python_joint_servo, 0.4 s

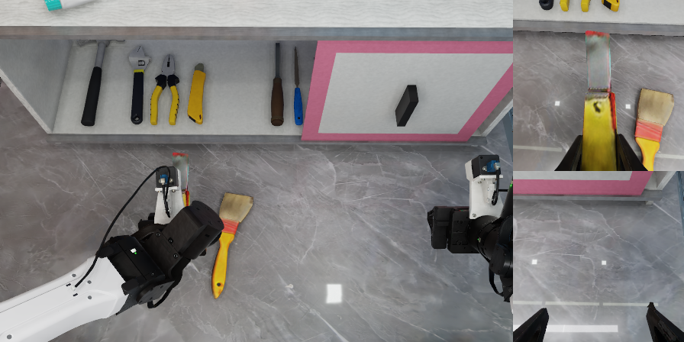R joints -14 57 38 -36 -8 -12, 262 -345 121, 57 0 -82, 0 -100 0, 92. L joints -49 78 42 -22 -31 -44, 271 132 94, 67 3 -74, 5 -100 0, 32. Camera -1 -9 879, 42 1 -91, 0 -100 -1
right.servo_j([-0.244, 0.988, 0.662, -0.627, -0.138, -0.210])
right.gripper.move(0.092)
left.servo_j([-0.851, 1.361, 0.736, -0.378, -0.544, -0.764])
left.gripper.move(0.032)

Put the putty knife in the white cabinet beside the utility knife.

right.gripper.move(0.093)
left.servo_j([-0.843, 1.372, 0.747, -0.369, -0.535, -0.755])
left.gripper.move(0.012)
